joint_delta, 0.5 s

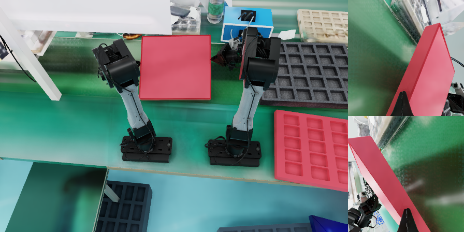R joints -8 101 57 -16 -50 32, 395 -91 110, 43 72 -55, -19 -52 -83, 0. L joints 32 97 40 9 53 -23, 373 247 96, 77 -46 -45, 12 -58 80, 0. Camera -411 0 899, 53 7 -84, 7 -100 -4

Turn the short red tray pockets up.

R637433472756445450500 L663442591318689322500
